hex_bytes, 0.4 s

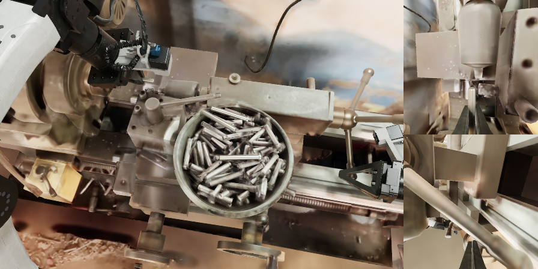R 283 630 179, -89 34 30, 37 93 5, 0. L -127 532 344, 41 91 8, -17 17 -97, 8. Camera 713, -1 92 39, 100 1 0

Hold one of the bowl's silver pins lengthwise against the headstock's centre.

800800800800800800FFF7E18298557A07FD7F8FD9
